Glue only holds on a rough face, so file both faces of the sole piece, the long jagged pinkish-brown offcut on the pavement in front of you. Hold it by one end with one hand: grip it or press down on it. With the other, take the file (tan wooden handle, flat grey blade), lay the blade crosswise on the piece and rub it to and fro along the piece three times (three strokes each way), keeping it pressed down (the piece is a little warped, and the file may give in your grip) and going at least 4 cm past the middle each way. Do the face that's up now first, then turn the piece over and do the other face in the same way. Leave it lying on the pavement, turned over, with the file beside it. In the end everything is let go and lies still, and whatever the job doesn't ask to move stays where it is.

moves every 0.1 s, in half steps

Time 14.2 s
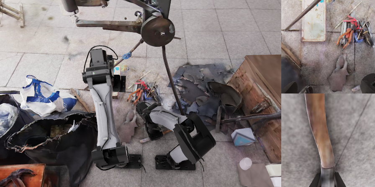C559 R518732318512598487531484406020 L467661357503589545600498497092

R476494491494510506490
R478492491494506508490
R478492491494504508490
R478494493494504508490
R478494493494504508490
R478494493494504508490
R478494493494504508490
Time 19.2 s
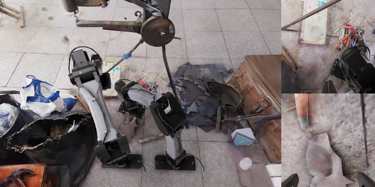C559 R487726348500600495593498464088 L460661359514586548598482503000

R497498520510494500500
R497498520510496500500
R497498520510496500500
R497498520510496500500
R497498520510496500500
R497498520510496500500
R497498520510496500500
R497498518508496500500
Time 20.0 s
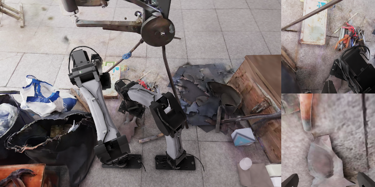C559 R487726349500600497594499465088 L460661359514586549598482503000

R497498514506496500500
R498498508
R498500504
hold
hold
R498510502
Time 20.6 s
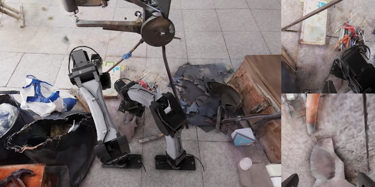C559 R487725350500600499594499466088 L460661359514586549598482503000

R498520500
R500526500
R502524496
R506526492
R509530488
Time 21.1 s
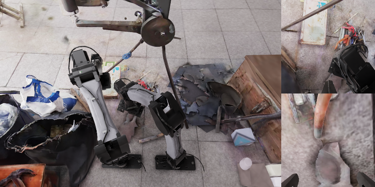C559 R485727352498600501594502466088 L460661359514586549598482503000

R511534485
R511534485496500496500
R509530488
R508524490
R509520488
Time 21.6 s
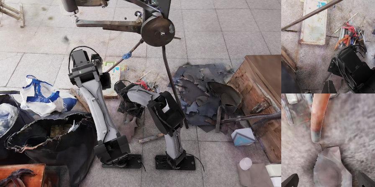C559 R485730352498600501594502466088 L460661359514586549598482503000

R509518488
R511516485496500496500
R511516485496500496500
R511516485496500496500
R511516485496500496500
R511514485496500496500
R511514485494500494500
R513514485494500494500
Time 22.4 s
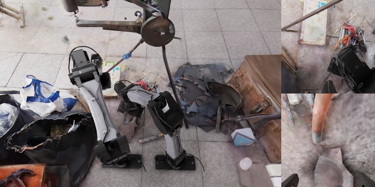C559 R485730352498600501594502467088 L460661359514586549598482503000

R511514483494500494500
R511512485496500496500
R511512485496500496500
R511512485496500496500
R511512485496500496500
R511512485496500496500
R513512485496500496500
R509508488
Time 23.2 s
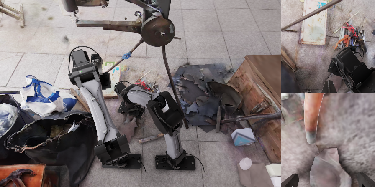C559 R486732351499600500594500467088 L460661359514586549598482503000

R506504494
R504502496
R504502496
R504502496
R504502496
R504502496
R504502498
hold
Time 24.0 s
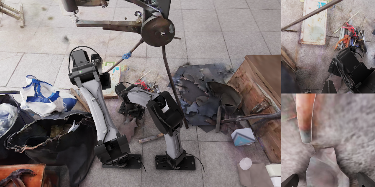C559 R487732350500600499594500467088 L460661359514586549598482503000

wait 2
R500498500500500500493
R500498500500500500493
R500498500500500500486
R500498500500500500486
R500498500500500500486
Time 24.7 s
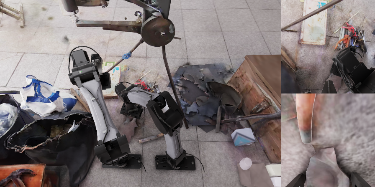C559 R487732350500600499594500467067 L460661359514586549598482503000

R500498500500500500486
R500498500500500500486
R500498500500500500486
R500498500500500500486
R500498500500500500493
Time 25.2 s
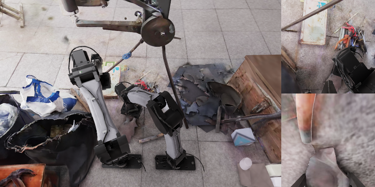C559 R487732350500600499594500467058 L460661359514586549598482503000

R500498500500500500493
R500478500500494500493
R502460498500490500490
R506444498500474500490
R506430498500462502490
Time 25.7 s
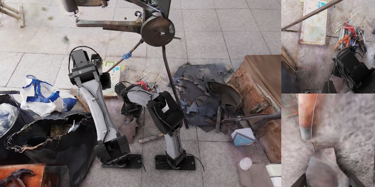C559 R487731350502600498596498473058 L460661359514586549598482503000

R508430498502452504490
R512434495502448504490
R516448493502444502490
R518458495500444502490
R518464495502444502490
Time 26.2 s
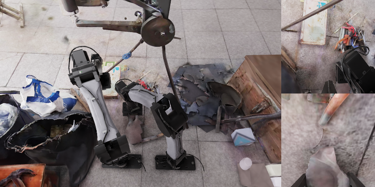C559 R489725348502600498600498506058 L460661359514586549598482503000

R522470493502444504490
R526472491502444504490
R532478489500444502490
R530482489500444502490
R530484489500444502490
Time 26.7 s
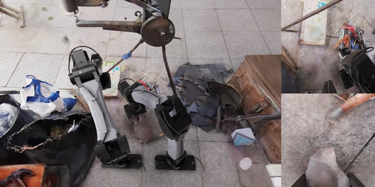C559 R492723347502600498592499539058 L460661359514586549598482503000

R528482489500444502490
R528482491502444504490
R528482491502442504490
R528484491502442504490
R524482493502442504490
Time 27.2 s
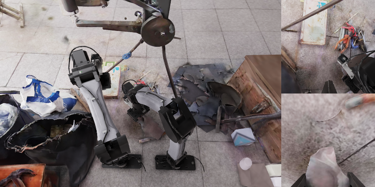C559 R497723344502600498573500569058 L460661359514586549598482503000

R524484493502444504490
R524484493502444504490
R526484493502444506490
R524484493502444506490
R524486493502444506490
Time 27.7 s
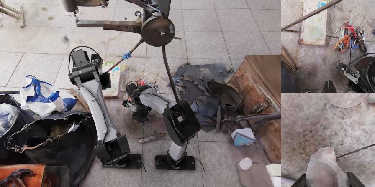C559 R502723342503600497545501589058 L460661359514586549598482503000

R520486493502442506490
R520486493502442506490
R518490495504442506490
R518494495504444506490
R516498497504444506490
